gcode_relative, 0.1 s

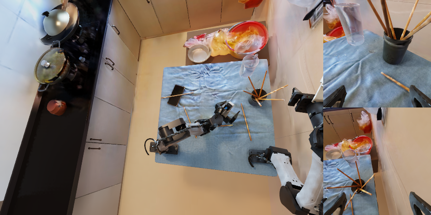R 248 -351 384, 83 -15 -54, -17 -99 1, 93. L 270 -114 87, 69 -66 -30, -69 -72 3, 93. Camera 2 4 1060, 25 30 -92, 8 -95 -29

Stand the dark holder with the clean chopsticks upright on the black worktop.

T1 G91 G1 X0.0 Y-0.6 Z0.0
T2 G91 G1 X0.7 Y-9.3 Z-3.6 A-0.6 B-0.8 C-0.5 S93.2
